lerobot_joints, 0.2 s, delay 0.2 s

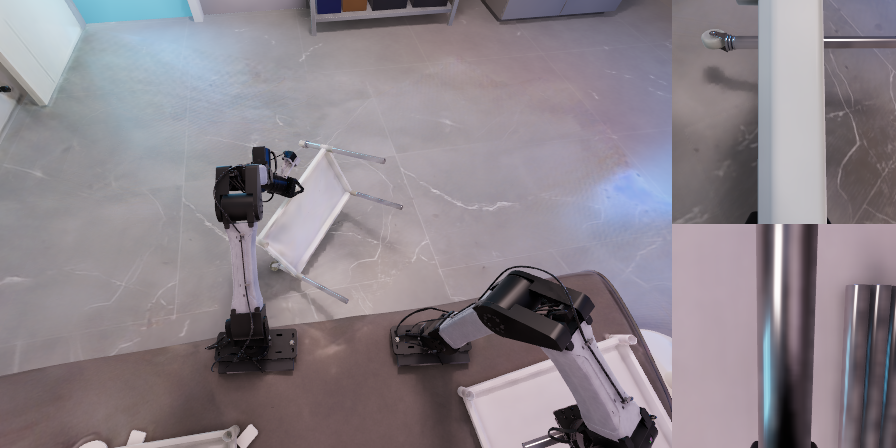R joints -141 96 63 -48 -21 -63, -215 -471 446, 10 -38 -92, -97 -23 -1, 19. L joints 1 144 98 -18 37 23, 540 130 346, 36 -59 -72, -59 -74 32, 24. Camera -200 37 1266, 54 -3 -84, -5 -100 0
{"right_j1.pos": -141.3, "right_j2.pos": 95.9, "right_j3.pos": 62.9, "right_j4.pos": -47.6, "right_j5.pos": -20.7, "right_j6.pos": -63.2, "right_grip.pos": 20, "left_j1.pos": 1.3, "left_j2.pos": 144.0, "left_j3.pos": 97.9, "left_j4.pos": -17.9, "left_j5.pos": 37.2, "left_j6.pos": 23.2, "left_grip.pos": 25}

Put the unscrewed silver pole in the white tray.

{"right_j1.pos": -141.3, "right_j2.pos": 95.9, "right_j3.pos": 62.9, "right_j4.pos": -47.6, "right_j5.pos": -20.5, "right_j6.pos": -63.2, "right_grip.pos": 6, "left_j1.pos": 1.2, "left_j2.pos": 144.2, "left_j3.pos": 98.2, "left_j4.pos": -19.2, "left_j5.pos": 36.7, "left_j6.pos": 22.8, "left_grip.pos": 0}
